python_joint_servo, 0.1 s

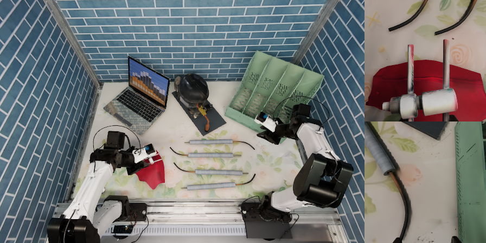R joints -19 89 63 -49 -35 -75, 330 -322 129, 38 47 -80, 85 -52 10, 40. L joints -3 59 38 -52 31 62, 195 211 114, 22 -51 -83, -93 -35 -3, 31. Camera -90 36 935, 51 1 -86, 0 -100 -2
right.servo_j([-0.334, 1.556, 1.095, -0.856, -0.606, -1.317])
right.gripper.move(0.040)
left.servo_j([-0.047, 1.033, 0.670, -0.915, 0.534, 1.085])
left.gripper.move(0.031)

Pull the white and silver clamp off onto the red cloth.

right.servo_j([-0.260, 1.734, 1.172, -0.936, -0.511, -1.469])
right.gripper.move(0.034)
left.servo_j([0.018, 1.048, 0.492, -0.773, 0.580, 1.180])
left.gripper.move(0.000)
